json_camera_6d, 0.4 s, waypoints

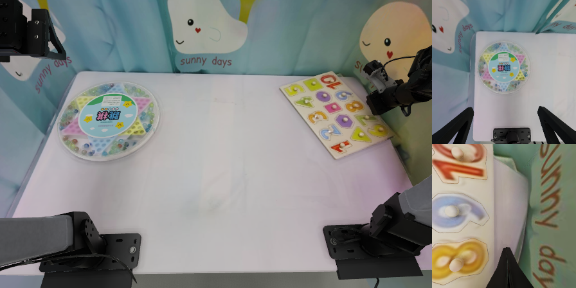R 496 -136 715, 4 -4 100, 88 -46 -6, 0. L -307 -151 368, -1 6 100, 100 -3 1, 92. Camera 546, 2 -52 -86
{"right": {"position": [0.496, -0.136, 0.715], "rotation": [-0.464, -0.886, -0.018, 0.885, -0.462, -0.058], "gripper": 0.000}, "left": {"position": [-0.307, -0.151, 0.368], "rotation": [-0.026, -0.998, 0.060, 1.000, -0.025, 0.011], "gripper": 0.092}}

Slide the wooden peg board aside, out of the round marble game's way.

{"right": {"position": [0.466, -0.110, 0.707], "rotation": [-0.346, -0.934, -0.092, 0.922, -0.356, 0.150], "gripper": 0.000}, "left": {"position": [-0.307, -0.151, 0.368], "rotation": [-0.026, -0.998, 0.060, 1.000, -0.025, 0.011], "gripper": 0.092}}
